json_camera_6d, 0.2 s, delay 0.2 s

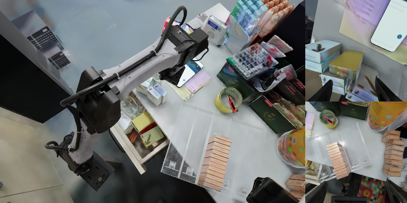R 265 201 410, 29 -8 95, 78 60 -18, 92. L 33 -98 712, -18 12 98, 88 47 11, 65. Camera 1218, 0 -32 -95
{"right": {"position": [0.265, 0.201, 0.410], "rotation": [0.557, -0.796, -0.236, 0.780, 0.599, -0.182], "gripper": 0.092}, "left": {"position": [0.033, -0.098, 0.712], "rotation": [0.443, -0.877, 0.188, 0.877, 0.467, 0.111], "gripper": 0.065}}

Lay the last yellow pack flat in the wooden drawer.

{"right": {"position": [0.265, 0.201, 0.410], "rotation": [0.556, -0.797, -0.236, 0.780, 0.598, -0.182], "gripper": 0.092}, "left": {"position": [0.007, -0.115, 0.695], "rotation": [0.529, -0.823, 0.208, 0.848, 0.501, -0.174], "gripper": 0.064}}
